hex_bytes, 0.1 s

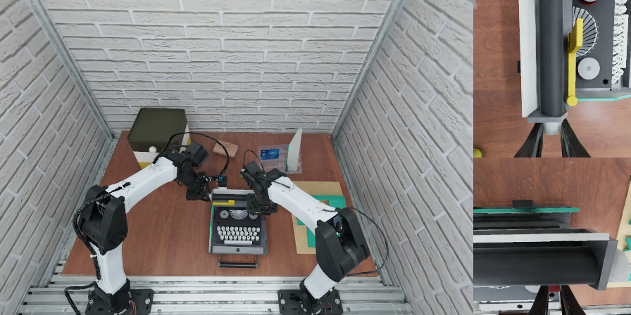R 96 805 396, 1 99 12, 100 0 -3, 12. L -101 790 447, 38 93 -1, -2 0 -100, 22. Camera 905, 1 78 63, 100 -1 0

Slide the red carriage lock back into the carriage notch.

800800800800800800F77800800800800800800E38
